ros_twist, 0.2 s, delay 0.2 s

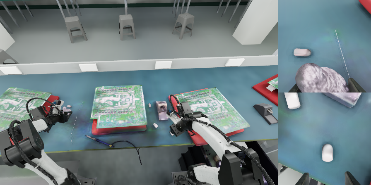R 251 -258 76, 21 14 -97, 48 -88 -2, 45. L 433 455 56, 78 -27 -57, -29 -95 4, 56. Camera -62 -18 830, 64 -4 -77, -6 -100 0

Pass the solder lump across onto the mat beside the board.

right_twist: {linear: {x: -0.001, y: -0.001, z: -0.003}, angular: {x: -0.01, y: 0.00, z: 0.01}}
right_gripper: {position: 0.045}
left_twist: {linear: {x: 0.003, y: 0.001, z: 0.001}, angular: {x: 0.00, y: -0.01, z: -0.01}}
left_gripper: {position: 0.016}
